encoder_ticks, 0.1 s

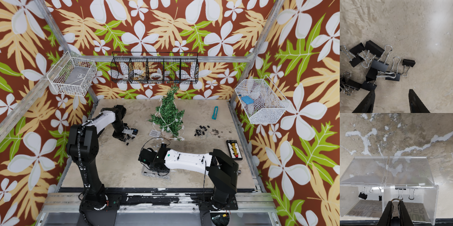R joints 68 99 70 -52 14 76, 164 -1 78, 27 5 -96, -14 -99 -9, 11. L joints -7 115 86 -61 0 89, 371 257 48, -1 0 -100, -99 14 1, 44. Camera -116 -51 891, 64 0 -77, 0 -100 0
2819,3179,2845,1459,2207,2912,11,1971,3358,3026,1355,2048,3060,44

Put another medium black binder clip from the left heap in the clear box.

2821,3204,2798,1524,2202,2885,4,1971,3370,2995,1397,2049,3069,44
